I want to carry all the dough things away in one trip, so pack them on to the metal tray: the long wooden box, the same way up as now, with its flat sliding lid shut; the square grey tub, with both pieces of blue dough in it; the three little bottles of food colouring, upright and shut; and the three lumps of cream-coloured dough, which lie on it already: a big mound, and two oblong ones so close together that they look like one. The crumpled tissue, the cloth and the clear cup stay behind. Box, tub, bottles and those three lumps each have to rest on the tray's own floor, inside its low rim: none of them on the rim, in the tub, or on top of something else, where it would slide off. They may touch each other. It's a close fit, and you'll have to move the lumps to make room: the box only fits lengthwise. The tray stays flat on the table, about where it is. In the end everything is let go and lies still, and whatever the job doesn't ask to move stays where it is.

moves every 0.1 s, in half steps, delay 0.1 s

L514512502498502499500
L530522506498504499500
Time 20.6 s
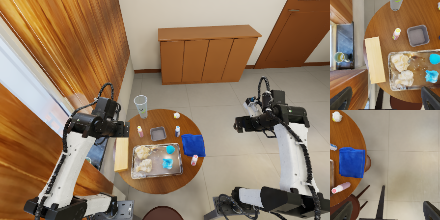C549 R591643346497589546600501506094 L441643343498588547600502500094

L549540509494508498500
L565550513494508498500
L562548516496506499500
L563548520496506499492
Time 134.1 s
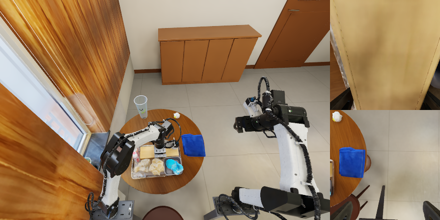C549 R591643346497589546600501506094 L487713349500600501508501400087

hold
L500490500
L500480500
L500464500
L500450500
L499424498
L495406495
L486386507499500487500
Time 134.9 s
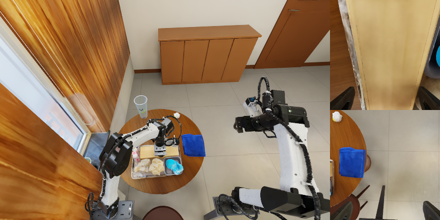C549 R591643346497589546600501506094 L488705351502600503508503400087

L476376514498500477500
L465374522495500464500
L472374528493502455500
L481380524492506450500
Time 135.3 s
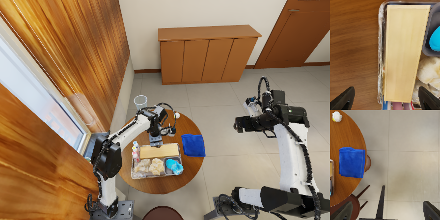C549 R591643346497589546600501506094 L483685359517598508513506401087

L491382518493508449500
L497398510492510452500
L503410503493510457500
L513448489489510470500
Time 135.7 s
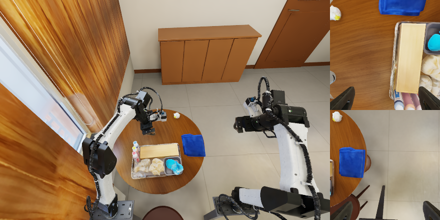C549 R591643346497589546600501506094 L478666367538592512514507401087

L517482482486510482500
L520506478484508490500
L519510484486506492500
L518510488489504493500
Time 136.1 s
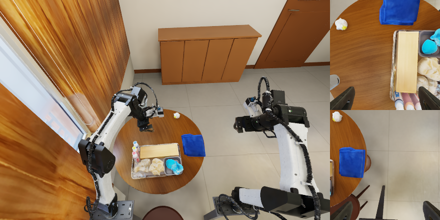C549 R591643346497589546600501506094 L478663365543590510512505401087

L517510492489504493500
L514512495491504496500
L509512498492502498500
L507510498
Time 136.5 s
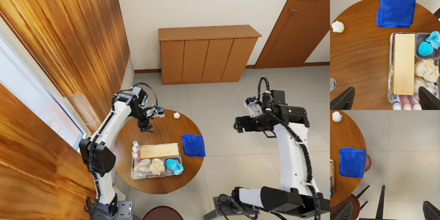C549 R591643346497589546600501506094 L480663365546589506511501401087

L502504499
hold
hold
hold
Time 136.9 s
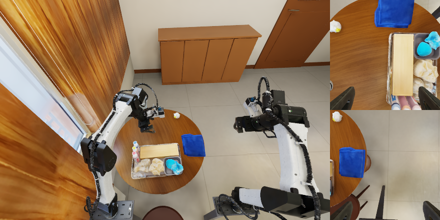C549 R591643346497589546600501506094 L480664365546589505511500401087

hold
hold
hold
hold
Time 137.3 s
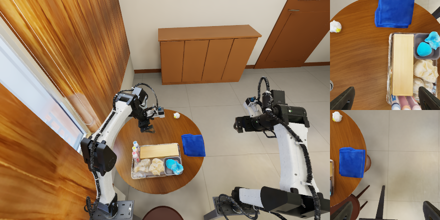C549 R591643346497589546600501506094 L480664365546589505511500401087

hold
hold
hold
hold
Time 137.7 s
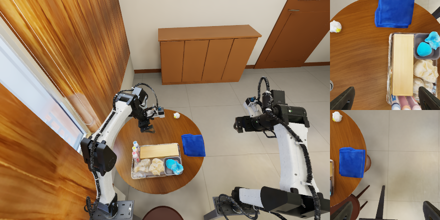C549 R591643346497589546600501506094 L480664365546589505511500401087

hold
hold
hold
hold
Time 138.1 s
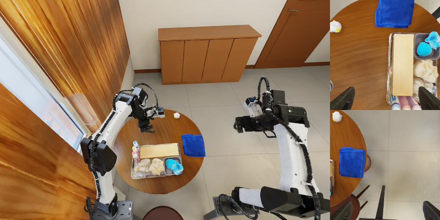C549 R591643346497589546600501506094 L480664365546589505511500401087

done
